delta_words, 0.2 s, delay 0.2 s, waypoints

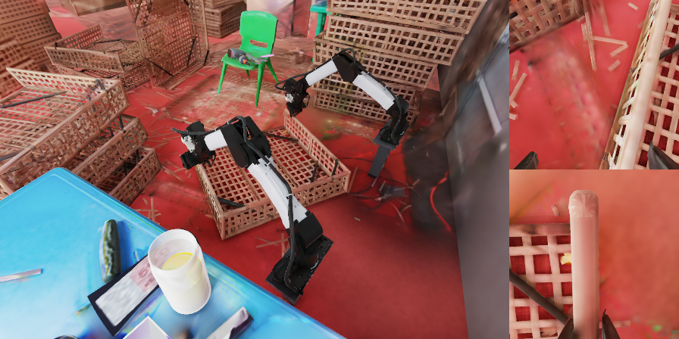R 227 859 1367, -11 95 29, 92 -2 40, 17. L -266 767 855, -48 76 43, 73 6 68, 75. Camera 738, 0 69 72, 100 0 0

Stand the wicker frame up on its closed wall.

R left 1 up 3 near 3 tipnear 1 ccw 1 close 17 L right 18 down 18 away 26 tipaway 1 cw 13 tipright 2 open 1
